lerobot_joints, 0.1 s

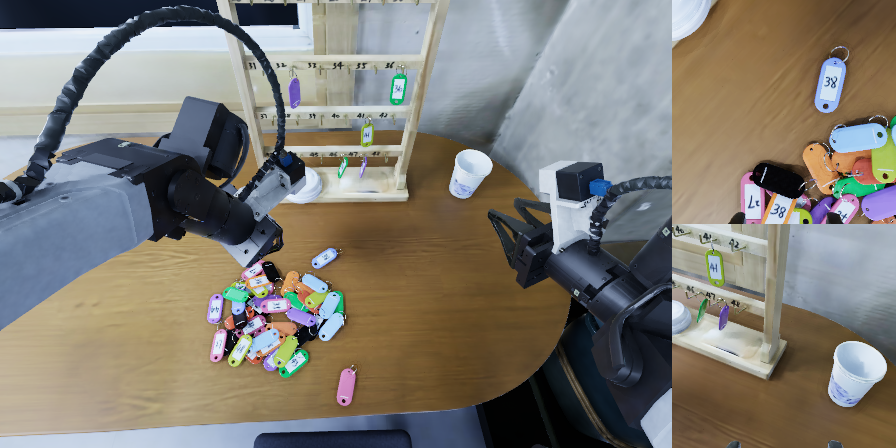R joints -21 54 23 10 -39 -20, 314 -234 192, 90 34 -27, 37 -92 10, 38. L joints -18 87 62 -42 11 26, 324 94 120, 32 -30 -90, -71 -70 -2, 36. Camera 55 3 548, 56 -2 -83, -2 -100 1
{"right_j1.pos": -20.9, "right_j2.pos": 53.7, "right_j3.pos": 23.3, "right_j4.pos": 9.6, "right_j5.pos": -39.2, "right_j6.pos": -19.5, "right_grip.pos": 41, "left_j1.pos": -17.6, "left_j2.pos": 86.8, "left_j3.pos": 62.4, "left_j4.pos": -41.9, "left_j5.pos": 11.0, "left_j6.pos": 26.1, "left_grip.pos": 39}

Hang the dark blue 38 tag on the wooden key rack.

{"right_j1.pos": -26.4, "right_j2.pos": 53.6, "right_j3.pos": 25.3, "right_j4.pos": 8.8, "right_j5.pos": -50.9, "right_j6.pos": -18.3, "right_grip.pos": 42, "left_j1.pos": -19.6, "left_j2.pos": 91.5, "left_j3.pos": 61.8, "left_j4.pos": -37.4, "left_j5.pos": 12.9, "left_j6.pos": 29.2, "left_grip.pos": 39}
